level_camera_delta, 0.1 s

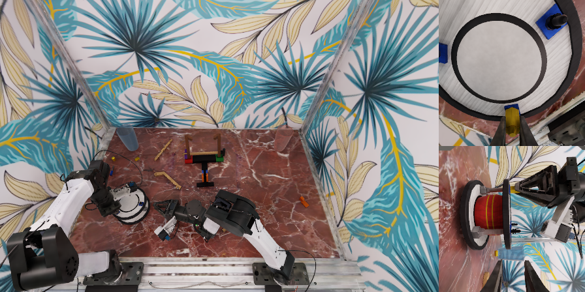R -240 821 338, -96 0 27, 0 -100 0, 26. L -399 803 314, 0 100 -1, 64 0 -77, 14. Camera 911, 2 78 63, 100 -2 0

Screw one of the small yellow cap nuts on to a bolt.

R500501504494504500508 L500500500500500500516
